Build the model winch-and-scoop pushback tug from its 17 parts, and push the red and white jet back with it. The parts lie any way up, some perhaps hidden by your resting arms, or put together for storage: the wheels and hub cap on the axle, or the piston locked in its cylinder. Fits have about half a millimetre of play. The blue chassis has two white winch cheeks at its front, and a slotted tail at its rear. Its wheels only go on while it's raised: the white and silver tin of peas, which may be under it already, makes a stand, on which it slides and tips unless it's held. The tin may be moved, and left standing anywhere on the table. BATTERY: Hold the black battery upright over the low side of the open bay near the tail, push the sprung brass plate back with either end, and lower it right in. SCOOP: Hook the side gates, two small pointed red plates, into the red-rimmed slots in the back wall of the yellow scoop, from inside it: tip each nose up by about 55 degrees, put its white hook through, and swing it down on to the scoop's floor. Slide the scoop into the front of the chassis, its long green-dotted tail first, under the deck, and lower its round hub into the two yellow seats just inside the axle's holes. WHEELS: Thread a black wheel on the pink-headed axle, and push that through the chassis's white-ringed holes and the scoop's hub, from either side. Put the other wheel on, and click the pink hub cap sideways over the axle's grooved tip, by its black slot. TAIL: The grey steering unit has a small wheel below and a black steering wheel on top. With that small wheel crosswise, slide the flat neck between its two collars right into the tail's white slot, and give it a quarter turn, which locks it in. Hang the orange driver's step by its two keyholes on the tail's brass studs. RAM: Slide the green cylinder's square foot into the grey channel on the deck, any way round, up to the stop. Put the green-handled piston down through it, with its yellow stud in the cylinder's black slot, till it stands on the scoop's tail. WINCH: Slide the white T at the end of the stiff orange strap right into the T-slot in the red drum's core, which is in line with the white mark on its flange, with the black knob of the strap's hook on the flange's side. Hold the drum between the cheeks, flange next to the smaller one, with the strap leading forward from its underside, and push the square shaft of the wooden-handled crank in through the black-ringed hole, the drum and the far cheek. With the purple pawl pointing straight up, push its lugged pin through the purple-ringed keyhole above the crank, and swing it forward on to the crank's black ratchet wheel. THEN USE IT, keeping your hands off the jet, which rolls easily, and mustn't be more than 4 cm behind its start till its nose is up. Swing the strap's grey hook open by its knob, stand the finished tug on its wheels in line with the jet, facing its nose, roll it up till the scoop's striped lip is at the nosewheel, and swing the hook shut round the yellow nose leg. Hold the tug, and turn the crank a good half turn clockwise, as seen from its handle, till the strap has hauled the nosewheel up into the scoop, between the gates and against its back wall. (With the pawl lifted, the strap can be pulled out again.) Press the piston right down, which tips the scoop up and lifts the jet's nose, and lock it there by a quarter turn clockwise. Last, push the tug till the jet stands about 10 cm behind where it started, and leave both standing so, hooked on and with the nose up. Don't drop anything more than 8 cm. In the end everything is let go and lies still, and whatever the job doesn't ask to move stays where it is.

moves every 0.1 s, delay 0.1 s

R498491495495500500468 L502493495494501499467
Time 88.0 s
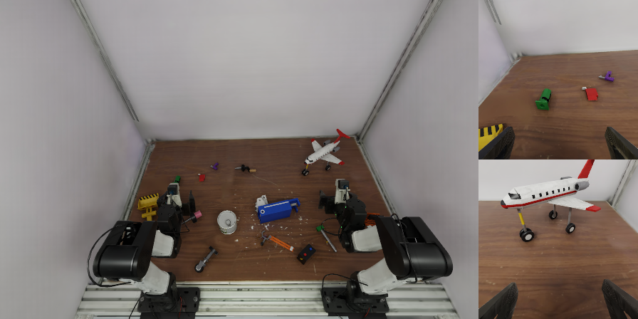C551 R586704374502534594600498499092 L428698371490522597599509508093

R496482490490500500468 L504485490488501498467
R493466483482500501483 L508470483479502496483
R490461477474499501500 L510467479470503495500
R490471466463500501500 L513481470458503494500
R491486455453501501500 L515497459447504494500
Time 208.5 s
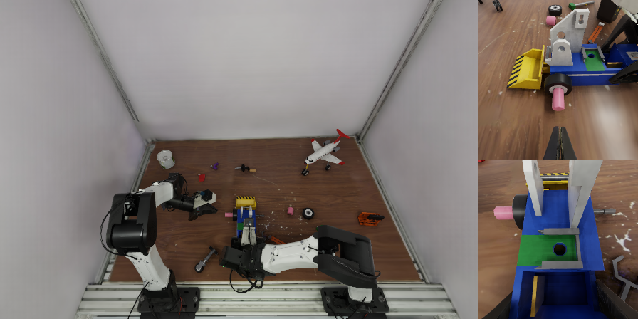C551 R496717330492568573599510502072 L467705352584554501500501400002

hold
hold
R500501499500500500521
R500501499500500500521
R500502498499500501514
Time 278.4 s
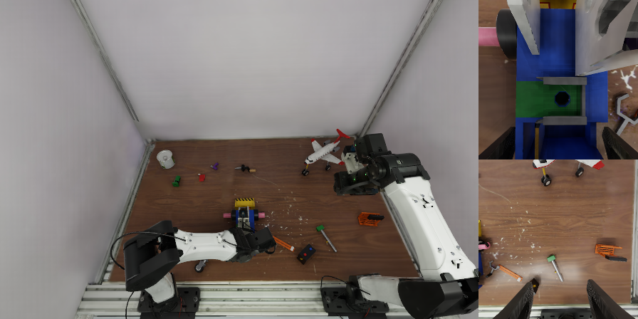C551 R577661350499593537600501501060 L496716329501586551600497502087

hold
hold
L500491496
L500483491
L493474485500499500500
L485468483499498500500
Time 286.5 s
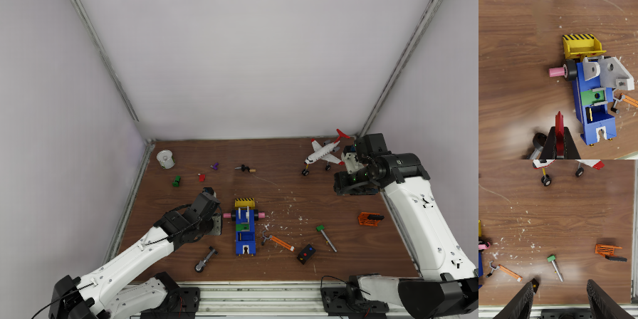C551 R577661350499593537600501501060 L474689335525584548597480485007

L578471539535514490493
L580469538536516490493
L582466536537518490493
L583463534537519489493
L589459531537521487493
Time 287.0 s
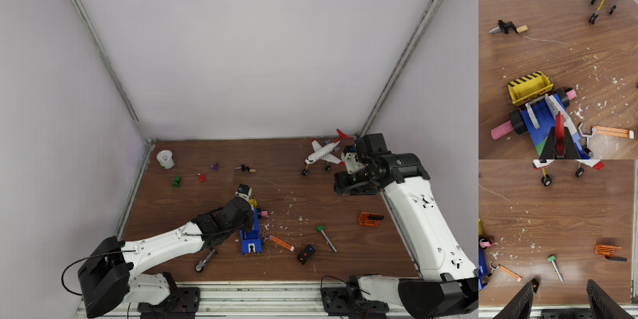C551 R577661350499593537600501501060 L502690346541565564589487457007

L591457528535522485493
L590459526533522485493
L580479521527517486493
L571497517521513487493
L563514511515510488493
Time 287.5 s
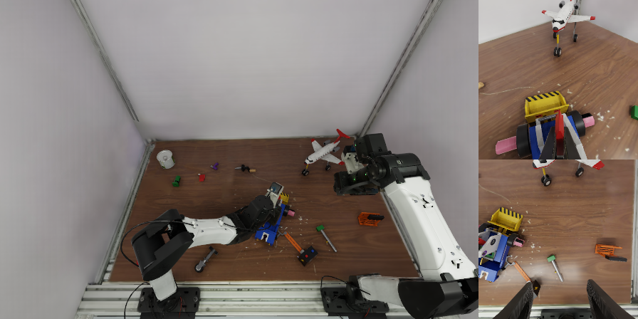C551 R577661350499593537600501501060 L530694358557544569577499437007

L558525509511508489493
L549521507509506489493
L541518505507505491493
L526516496504505496493
L515515490501505501493
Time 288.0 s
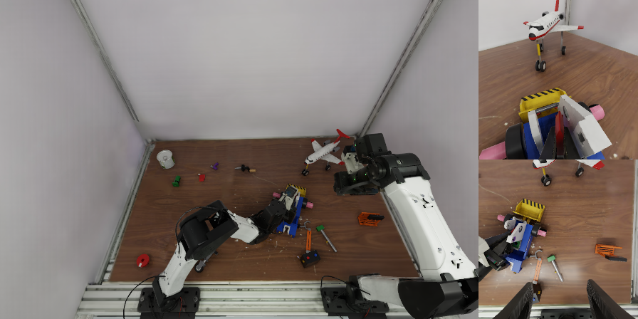C551 R577661350499593537600501501060 L548704366564527572575498434007

L508516486499505504493
L507516486498505504493
L507516486498505504493
L507516486498505504493
L507515486498505504493
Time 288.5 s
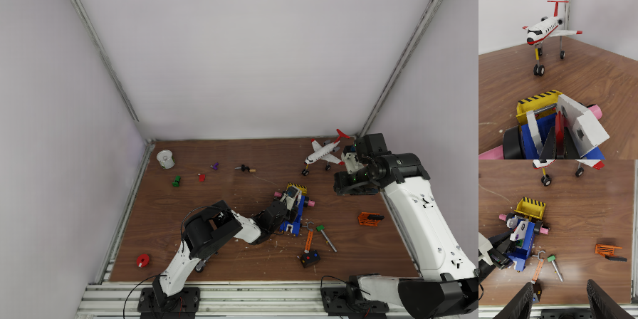C551 R577661350499593537600501501060 L549704366565526572575498434007

L505515488497504505493
L502515492497503505493
L500515495497502504493
L499514496497502504493
L499513497497502504493
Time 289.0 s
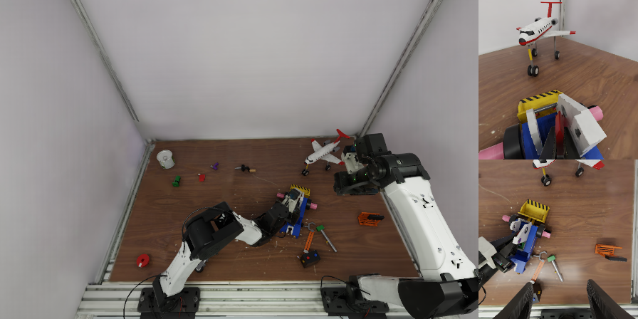C551 R577661350499593537600501501060 L551704364566525571573499432007

L499512497497502504493
L499512497497501504493
L499512497497501503493
L499512497497501503493
L499512497498501503493
L499512497497501503493
L498512497497501503493
L498512497497501503493
L498512497497501503493
L498519496497502504493
L498526496496502505493
L498531495496502505493
L497534495495502506493
L495537494495502508493
L494538494494502509493
L493542494494502509493
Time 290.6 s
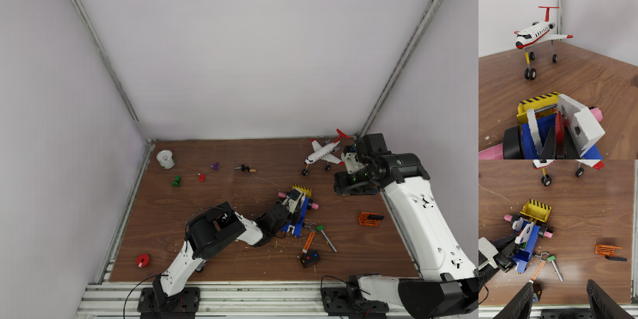C551 R577661350499593537600501501060 L552704364568521570572498431007

L492545494493502510493
L492548494493501511493
L490551494493501512493
L489551494492501513493
L488552494492500513493
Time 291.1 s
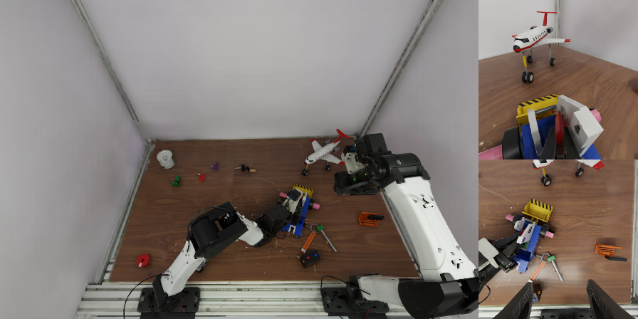C551 R577661350499593537600501501060 L553704364570518569571496430007

L488552494491500514493
L488552494491500514493
L487552494491500515493
L487552494491500515493
L487552494491500515493
L488552494491500515493
L488552494491500515493
L487552494491500515493
L487552494491500515493
L487552494491500515493
L487552494491500515493
L500500500500500500493
hold
L500502500
L500503500
L498500499
L496499498
L493496496
L491492494
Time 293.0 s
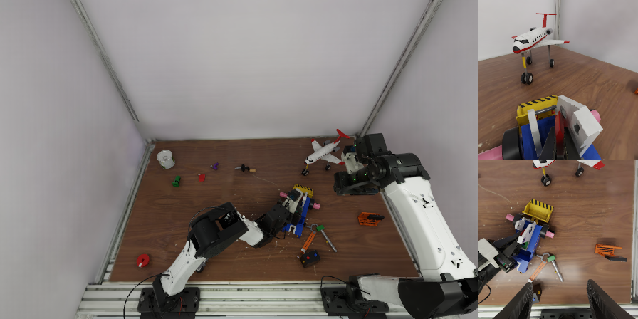C551 R577661350499593537600501501060 L553703364570517569571496429007

L488488493
L486483494
L485473497
L484464501501497498493
L483454505502496497493
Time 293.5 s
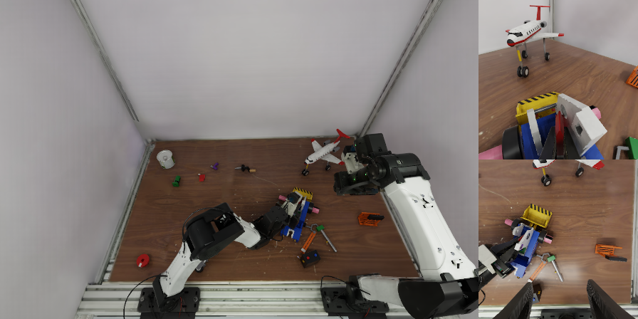C551 R577661350499593537600501501060 L551704359572523565568497426007

L482444509504494495493
L480435514506493493493
L479426519507492490493
L483427522509491487493
L488428524511491485493
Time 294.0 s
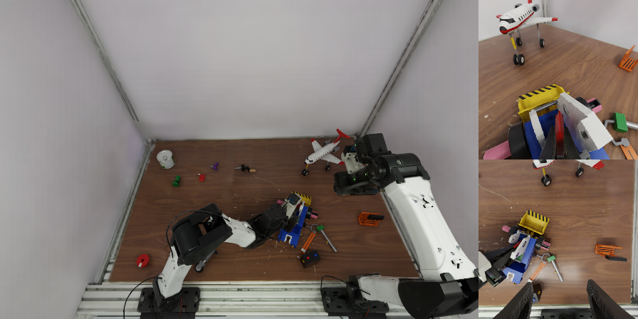C551 R577661350499593537600501501060 L548703354572535560564498423007

L490432526512490484493
L490434527512490484493
L491431527513490482493
L491429528513489482493
L493432525513490482493
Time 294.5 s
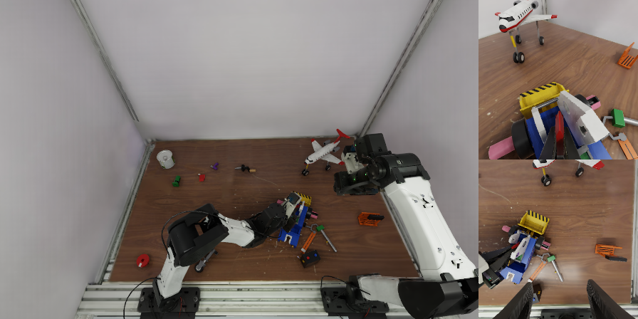C551 R577661350499593537600501501060 L546701355571537560565498424007

L488432527512492483493
L483439529510494486493
L480453528507496489493
L484467521505499492493
L491479512504502495493
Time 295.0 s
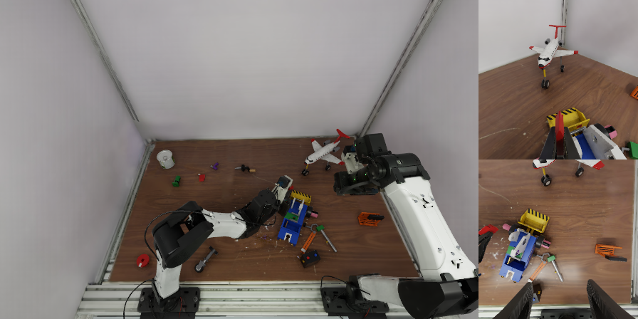C551 R577661350499593537600501501060 L539685366568524569572497430007

L496485505503503496493
L499487502503503497493
L499486501503503496493
L499486502503503496493
L498485503503503496493
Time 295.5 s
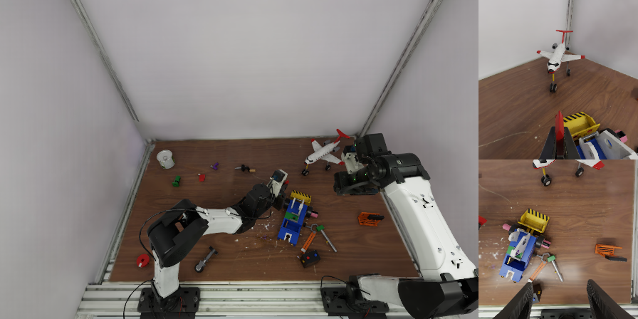C551 R577661350499593537600501501060 L536683370568523569572497430007

L498485503502503496493
L498485503503503496493
L500486501503503496493
L502486499503503496493
L504487497503502496493
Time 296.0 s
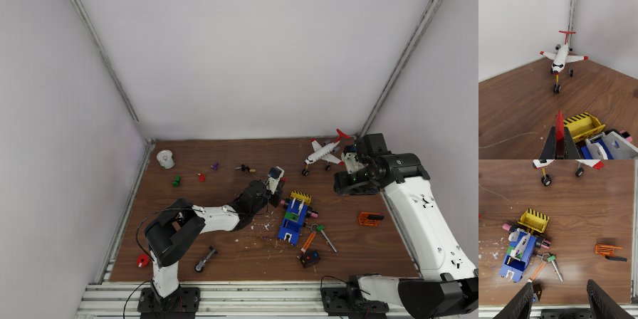C551 R577661350499593537600501501060 L533682372568524569572497430007

L504487497503502496493
L504487497503502496493
L504487497503502496493
L504488498503502496493
L504490498503502496493
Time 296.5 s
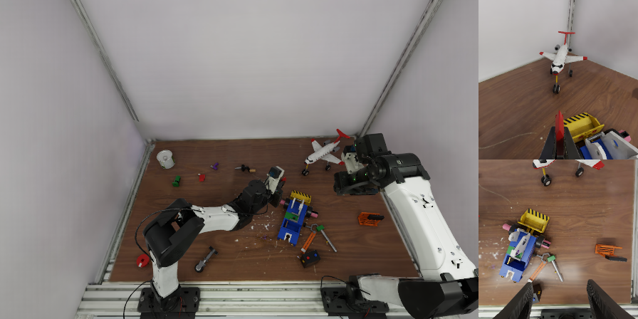C551 R577661350499593537600501501060 L534681371569523569571497430007

L503492499502501497493
L502495499
L501498499
hold
hold
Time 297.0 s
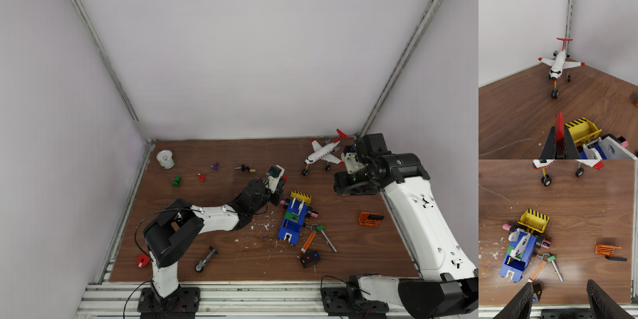C551 R577661350499593537600501501060 L534679372570519569570496429007

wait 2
L495512507499496501493
L491523514498491502493
L488535521497487503493
L485547526496484504493
L482557529494482505493
L484545525495485504493
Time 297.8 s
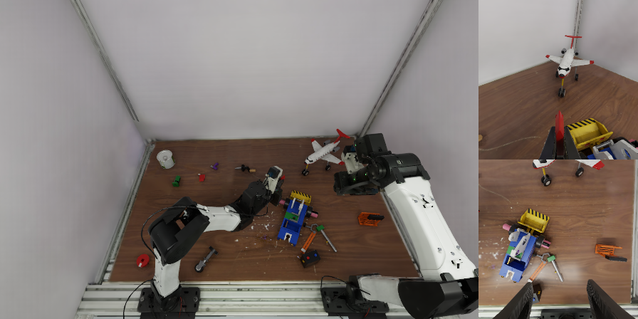C551 R577661350499593537600501501060 L532685375564520574576497435007

L483539526496484503493
L484534526497484502493
L485535527497484502493
L485534525497485502493
L487527521498488501493
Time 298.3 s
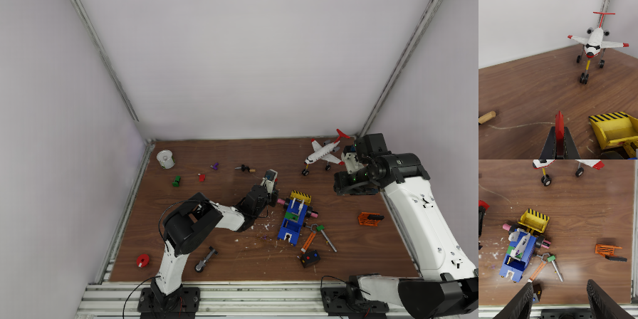C551 R577661350499593537600501501060 L527698382551527582585498447007

L489522519499489501493
L491519517499491501493
L492519516498491501493
L492520514498492501493
L492521513498492501493
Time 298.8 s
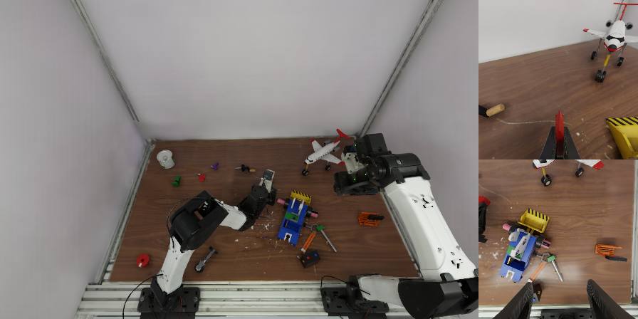C551 R577661350499593537600501501060 L525703386543527586589498455007

L492522512498493502493
L492522513498493502493
L492520512498493502493
L493517511498494501493
L494515509498495501493
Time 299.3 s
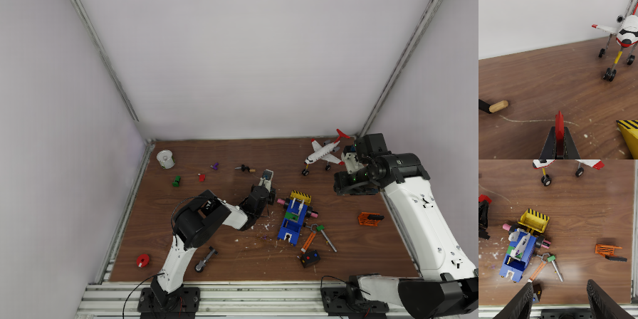C551 R577661350499593537600501501060 L524705388540528587591499459007

L495514508498496501493
L496514507498496502493
L496515507498496502493
L496515507498496502493
L495515505498497502493
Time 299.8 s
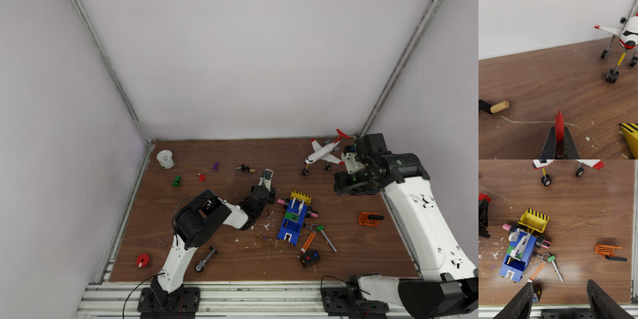C551 R577661350499593537600501501060 L523706389538528588592499461007

L495511503498498502493
L497505501
hold
hold
hold
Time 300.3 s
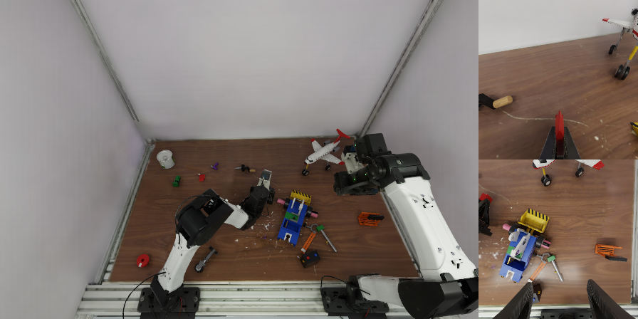C551 R577661350499593537600501501060 L522709390536530589593499463007

hold
hold
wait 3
L501505500
L501510500
L502513500
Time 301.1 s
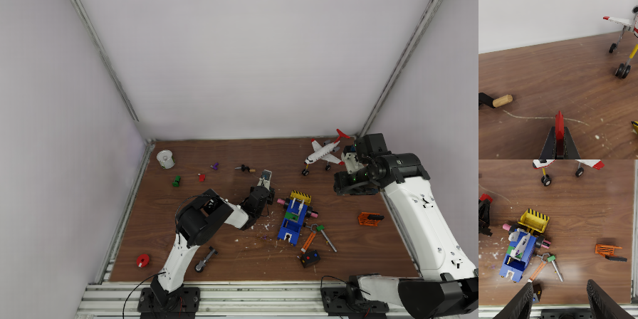C551 R577661350499593537600501501060 L522710390535531588593500463007

L502513499
L502508500
L503502500502500497493
L503502501502500497493
L502503501502500497493
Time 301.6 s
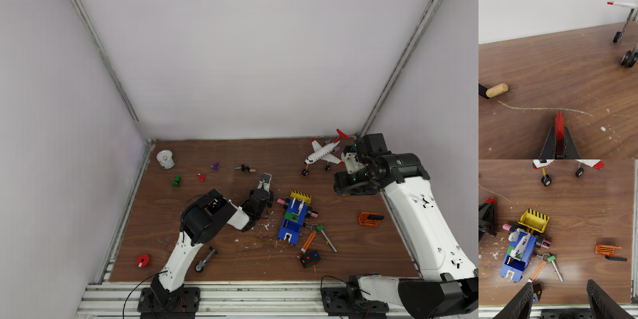C551 R577661350499593537600501501060 L522715389535533588593501463007

L502503501
L502501500
hold
hold
hold
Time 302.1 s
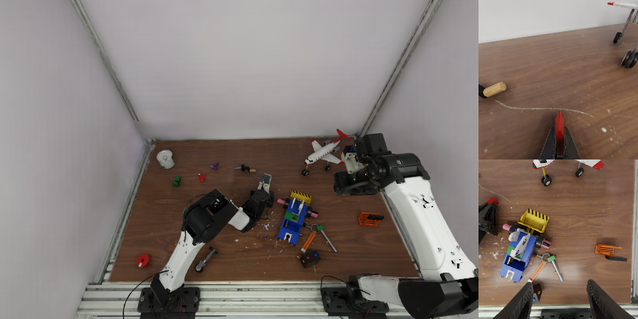C551 R577661350499593537600501501060 L522716390535531588593500463007

hold
L500500499501500500517
L500500499500500500517
L500500499500500500514
hold
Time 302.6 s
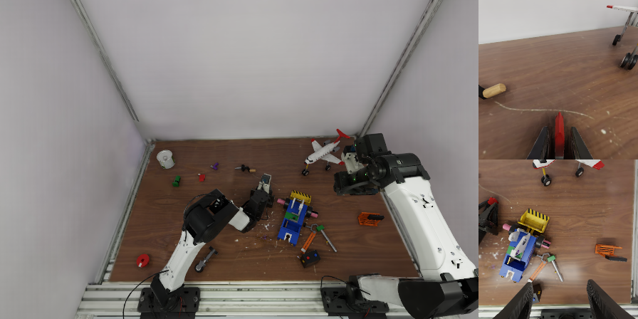C551 R577661350499593537600501501060 L522716390536530588593499463023

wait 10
L496499493
L493496485
L486491478498499500500
L483480474498499499500
L470478485491497500517
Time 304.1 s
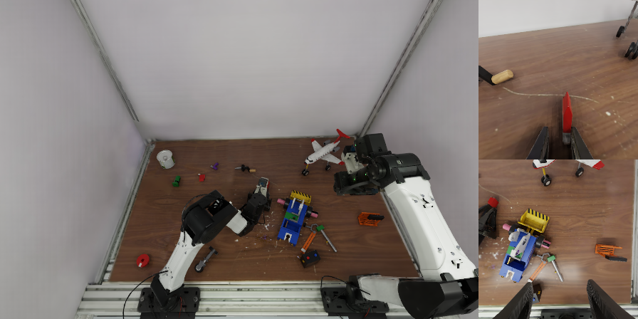C551 R577661350499593537600501501060 L518719385534533588593500464023

L459477499485494501517
L447480513477492502509
L433490521470490504500
L429501521464491506500
L433506516461493506500
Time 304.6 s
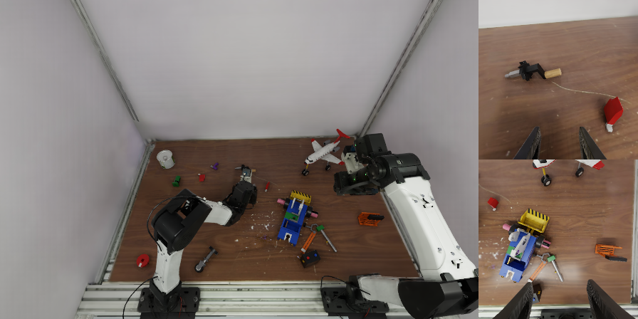C551 R577661350499593537600501501060 L498710389523551583597495476039

L435507510460494505500
L435506505459494505500
L434505503458494505500
L434509501457494505500
L433518496454495506500
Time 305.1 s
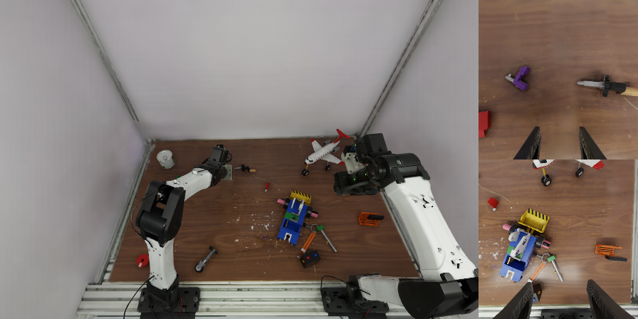C551 R577661350499593537600501501060 L470705404509579561600492495039

L433522489453495506500
L444518483457496505500
L454512477462497503500
L475509469471500502500
L491506466478502500500
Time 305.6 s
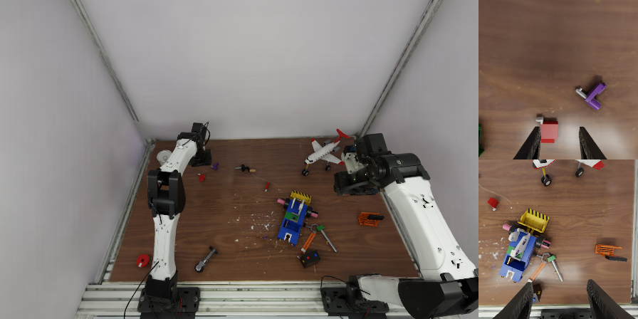C551 R577661350499593537600501501060 L445708414498596527599499510039

L499505466484503500500
L502501478490503499500
L503500486493503499500
L503500488494502498500
L502500491496502498500
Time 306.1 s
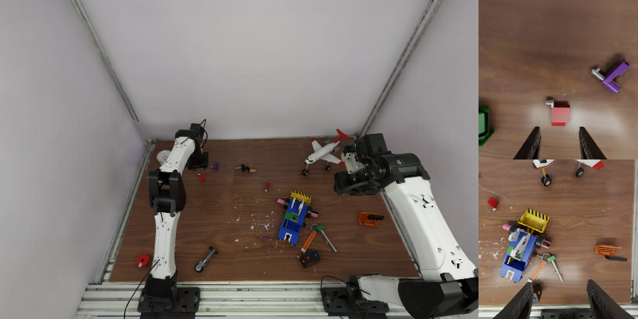C551 R577661350499593537600501501060 L443709407498599514600501509039

L502501495497501499500
L501502497
hold
hold
hold
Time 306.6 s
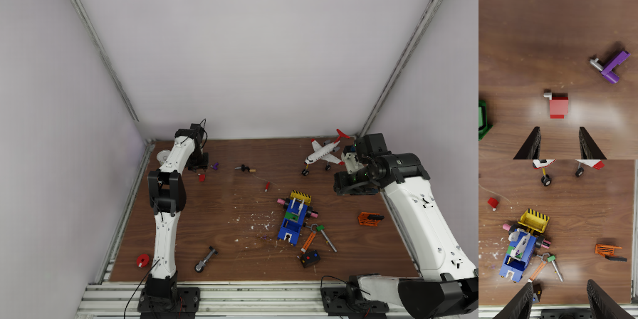C551 R577661350499593537600501501060 L444709405499599511600500508039

hold
L500511502
L500518503
L500521503
L500521504
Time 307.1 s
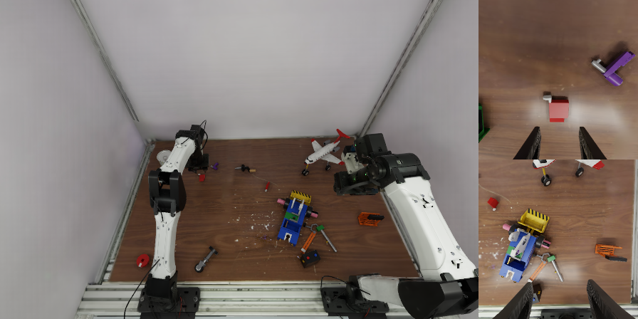C551 R577661350499593537600501501060 L444712405499600510600500508039

L500518505
L499516505
L499515504
L500514503
L500514503
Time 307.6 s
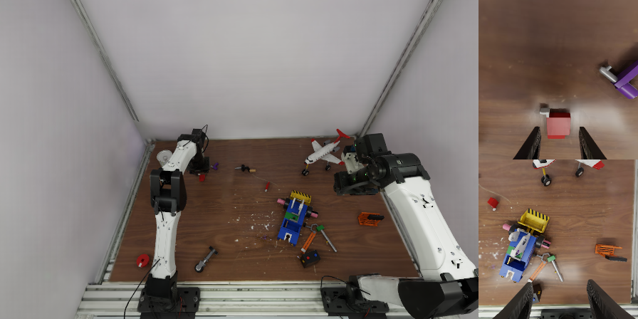C551 R577661350499593537600501501060 L444717406499599511600500508039

L500514502
L500513502
L500510501
L500507501
L499505500
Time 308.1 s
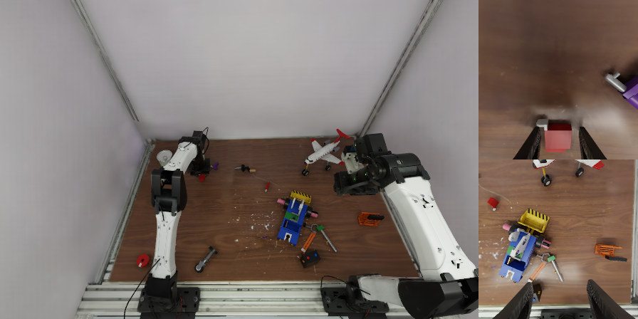C551 R577661350499593537600501501060 L444720407499599511600500508039

L499505500
L499505500500500500492
L500504500500500500492
L500504499500500500484
L500503499500500500484
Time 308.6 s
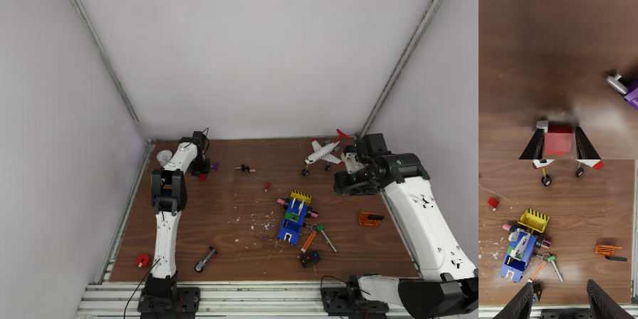C551 R577661350499593537600501501060 L444721407499599511600500508030

L499502499500500500484
L500502499500500500484
L500502499500500500492
L500502499500500500492
L500502499500500500492
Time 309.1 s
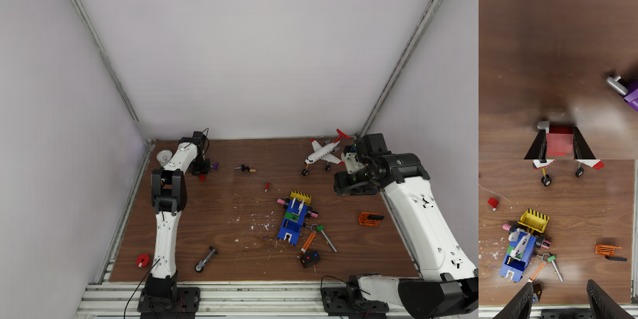C551 R577661350499593537600501501060 L444721407499599511600500508026

L500502499
L500502499
L499502499
L499502499
L500502499
L500502499
L500502499
L500502499
L500502499
L500502499
L500502499
L500502499
R485501502502501504492 L500492499
R470503503505503509492 L501483499
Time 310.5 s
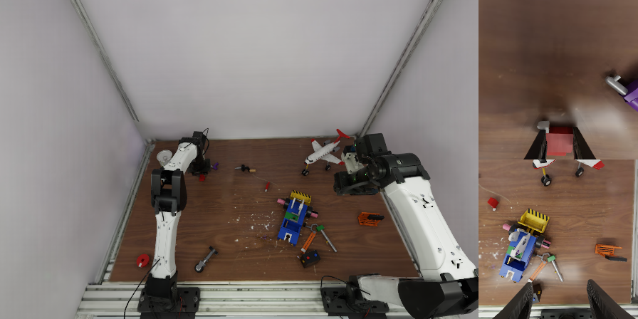C551 R577661350499593537600501501058 L444721407499599512600500508026

R447505506509506516484 L508469492497494497490
R433504509514510521484 L516455486496488494490
R423500513517513526484 L528450472491478490490
R420497517519516529484 L540450458487470486490
R420495522520519531486 L549447448484465483490
